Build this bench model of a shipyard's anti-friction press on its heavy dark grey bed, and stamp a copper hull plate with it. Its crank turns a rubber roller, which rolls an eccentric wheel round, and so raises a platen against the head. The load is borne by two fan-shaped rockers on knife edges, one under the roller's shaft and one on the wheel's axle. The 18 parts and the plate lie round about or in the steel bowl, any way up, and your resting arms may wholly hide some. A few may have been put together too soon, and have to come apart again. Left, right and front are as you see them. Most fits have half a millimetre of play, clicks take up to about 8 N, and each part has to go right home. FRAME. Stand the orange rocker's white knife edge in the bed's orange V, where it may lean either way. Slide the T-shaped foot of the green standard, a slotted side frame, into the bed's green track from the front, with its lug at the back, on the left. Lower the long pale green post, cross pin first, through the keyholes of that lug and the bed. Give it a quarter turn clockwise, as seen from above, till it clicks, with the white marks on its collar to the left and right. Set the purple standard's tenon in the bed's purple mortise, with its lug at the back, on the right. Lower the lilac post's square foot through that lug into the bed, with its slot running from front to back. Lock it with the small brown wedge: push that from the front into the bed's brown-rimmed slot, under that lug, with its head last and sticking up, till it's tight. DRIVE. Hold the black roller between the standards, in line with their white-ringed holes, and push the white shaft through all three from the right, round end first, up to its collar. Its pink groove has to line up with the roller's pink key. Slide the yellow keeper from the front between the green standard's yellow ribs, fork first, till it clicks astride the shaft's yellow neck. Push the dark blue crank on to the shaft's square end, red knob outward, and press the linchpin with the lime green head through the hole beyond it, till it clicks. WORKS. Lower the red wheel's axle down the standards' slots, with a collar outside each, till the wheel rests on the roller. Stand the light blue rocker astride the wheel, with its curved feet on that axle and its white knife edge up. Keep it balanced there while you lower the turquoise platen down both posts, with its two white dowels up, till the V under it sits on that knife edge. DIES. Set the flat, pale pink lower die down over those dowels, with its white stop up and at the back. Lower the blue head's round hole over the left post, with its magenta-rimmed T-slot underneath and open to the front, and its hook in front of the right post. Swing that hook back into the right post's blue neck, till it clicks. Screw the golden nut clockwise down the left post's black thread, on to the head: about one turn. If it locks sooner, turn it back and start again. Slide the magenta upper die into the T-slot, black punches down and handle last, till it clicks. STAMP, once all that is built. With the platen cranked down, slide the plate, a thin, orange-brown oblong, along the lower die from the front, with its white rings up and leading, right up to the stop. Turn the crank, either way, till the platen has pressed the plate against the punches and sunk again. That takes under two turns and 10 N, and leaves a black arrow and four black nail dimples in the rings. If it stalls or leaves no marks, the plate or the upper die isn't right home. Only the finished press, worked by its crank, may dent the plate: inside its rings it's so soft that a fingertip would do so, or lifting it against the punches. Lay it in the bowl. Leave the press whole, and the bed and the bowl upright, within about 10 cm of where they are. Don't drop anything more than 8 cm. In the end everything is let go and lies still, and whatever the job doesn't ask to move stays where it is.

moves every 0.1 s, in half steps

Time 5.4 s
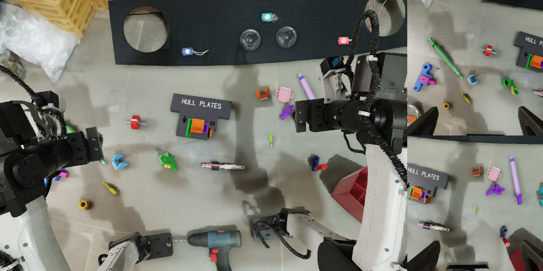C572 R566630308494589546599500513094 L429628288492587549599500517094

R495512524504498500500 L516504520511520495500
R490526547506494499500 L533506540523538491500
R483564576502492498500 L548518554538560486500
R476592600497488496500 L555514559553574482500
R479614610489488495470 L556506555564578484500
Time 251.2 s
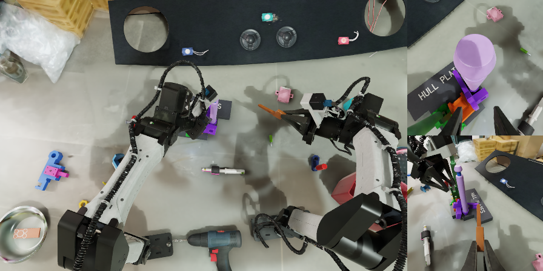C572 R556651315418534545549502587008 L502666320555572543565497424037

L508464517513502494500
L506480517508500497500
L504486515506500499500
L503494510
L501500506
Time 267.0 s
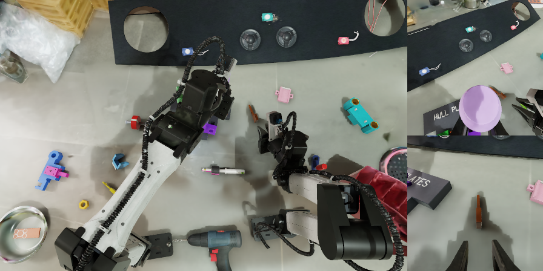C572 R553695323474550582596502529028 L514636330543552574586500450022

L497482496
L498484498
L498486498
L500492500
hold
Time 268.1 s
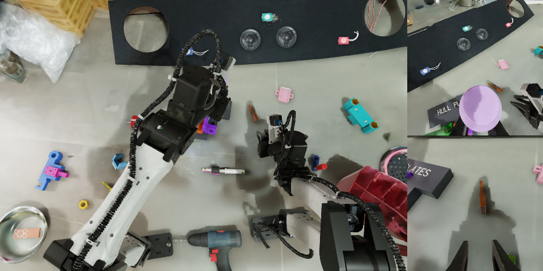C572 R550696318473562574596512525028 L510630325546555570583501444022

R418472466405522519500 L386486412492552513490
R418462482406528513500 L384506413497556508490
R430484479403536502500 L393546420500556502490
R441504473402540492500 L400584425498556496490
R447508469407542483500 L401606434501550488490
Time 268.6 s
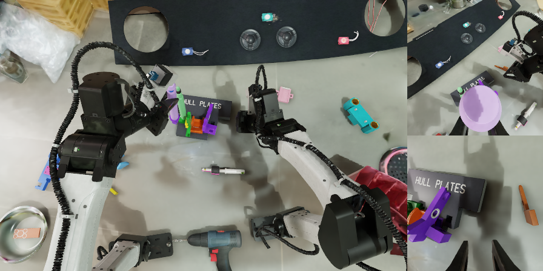C572 R529683325472585544596528507028 L479627314556553563572506431022

R453502472416542476500 L398602441510544481490
R457498475427540471500 L398594443519532476490
R459498475434536466500 L397584449529522473490
R460504477442532465500 L411574457529512475490
R462506481448528463500 L422564464527506477490
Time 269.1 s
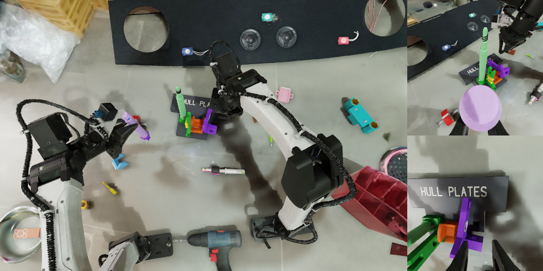C572 R513679333486597520597517482028 L451647306560544566573502432022

R468514484458524467500 L449544476519504480490
R474522485465520470500 L468538482510504481490
R488532480471514474500 L492530487504508480490
R496536481477510477500 L505530489500510482490
R509530475480506479500 L513528490498510482490
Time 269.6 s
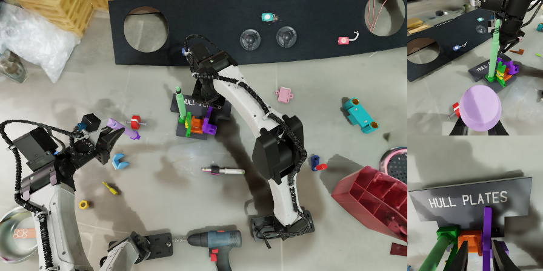C572 R503683339494599511596509473028 L443649305558538572576507435022

R516520470484504482500 L516528488496510481490
R516512466484504484500 L516528488496510481490
R516508468486502484500 L516528488494510481490
R516508468486502484500 L513524490496510483490
R514508467486500486500 L511510491497506488490
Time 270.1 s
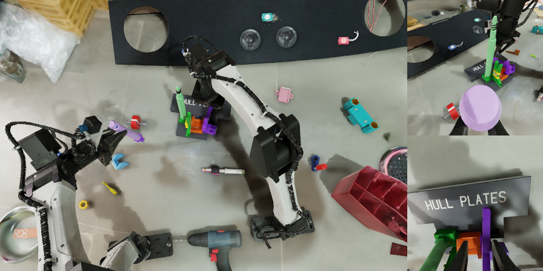C572 R504683338496599510596506472028 L444652304562536569574502433022

R514510469488500486500 L509500493499504492490
R513510473487500488500 L507498495
R514508482491502493500 L504498497
R511504489493502495500
R507500493
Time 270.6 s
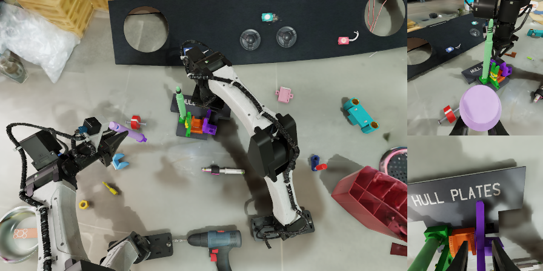C572 R505684335501600505596500471028 L445652304564534569573501431022

R504500497
hold
hold
hold
hold
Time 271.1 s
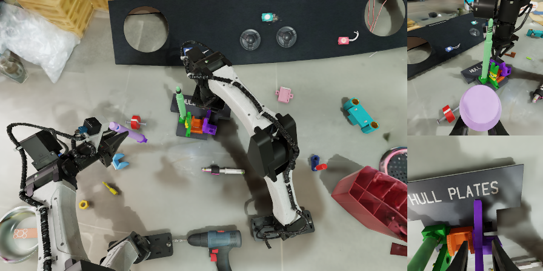C572 R505684334502600504596499471028 L445652303565534568573500431022

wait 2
R497516512504500502500
R494532519507500505500
R496544518505500505500
R496552514
R496546514
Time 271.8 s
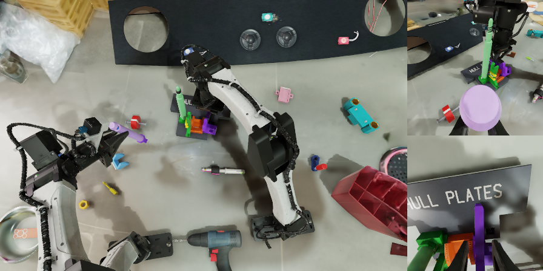C572 R505689335502600504596499471028 L445652303565534568573499431022

R496546514
R501546510502498502500
R503544504500498500500
R503532506
R503524504
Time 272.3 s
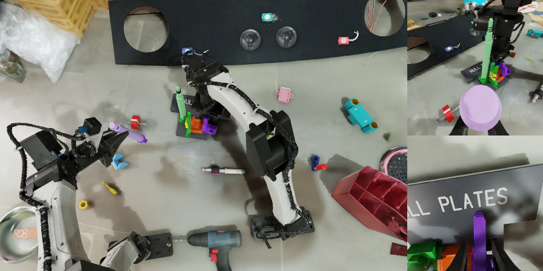C572 R505695335502600503596499471028 L445652303565534568573499431022

R501516506
R501514506
R503514506
R503514504
R503512504
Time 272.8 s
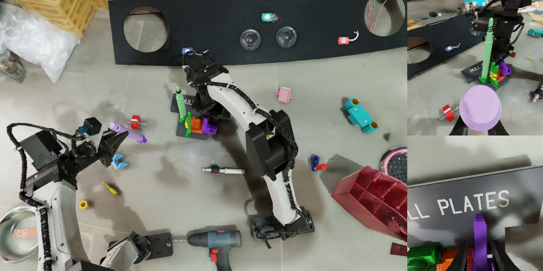C572 R506696335502600504596499471028 L445652303564535568573500432022

R502508504
R500502504
hold
hold
hold
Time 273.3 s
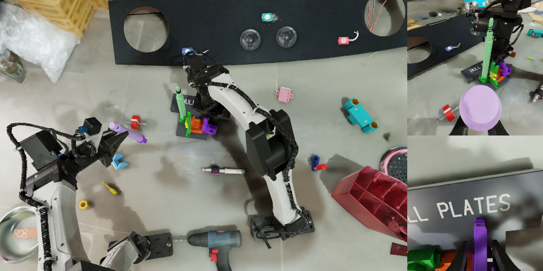C572 R506697336501600505596500472028 L445652303564535568573499432022

hold
R500500498500500500471
R500500498500502500471
R500500498500502500489
R500500498500502500489
R500500498500502500489
R505492495498500500490
R509486491496500500490
R518470488
R526454485494498497490
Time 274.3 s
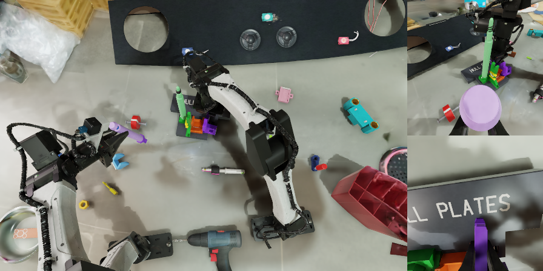C572 R506697336502600504596500472011 L445652303564535568573499432022

R540434483
R549414482
R546406485500500502490
R535396494507500505490
R516406498511498507490
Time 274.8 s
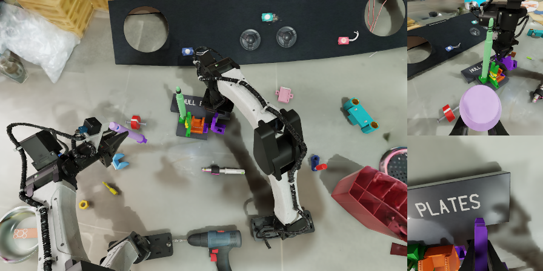C572 R514692335504600501595497470011 L445652303564535568573499432022

R507424495509498505490
R501442492505498505490
R501450492
R501450492
R501450494503498504490
